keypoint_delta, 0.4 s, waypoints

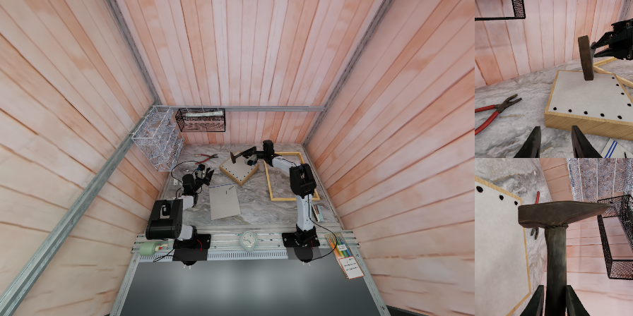R 55 716 623, -93 26 27, -18 -94 29, 20. L -164 720 486, 51 13 85, 86 -1 -51, 29. Camera 878, 1 77 63, 100 -1 0

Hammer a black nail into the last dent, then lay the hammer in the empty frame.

R554487468514482547524521538 L500500500504500498496500502
